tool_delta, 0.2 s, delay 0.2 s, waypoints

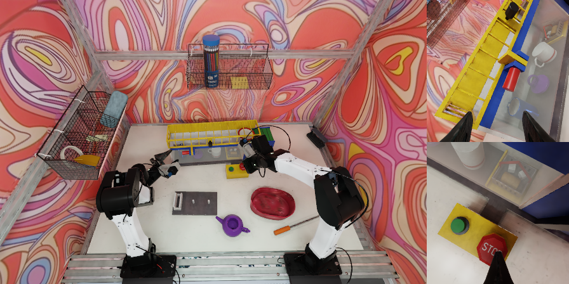R 156 796 526, -31 83 47, 83 -1 56, 0. L -186 748 533, 61 1 79, 42 84 -33, 58. Camera 891, 0 77 64, 100 0 0

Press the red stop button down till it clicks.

R488494519502498499500 L502511506489518520498
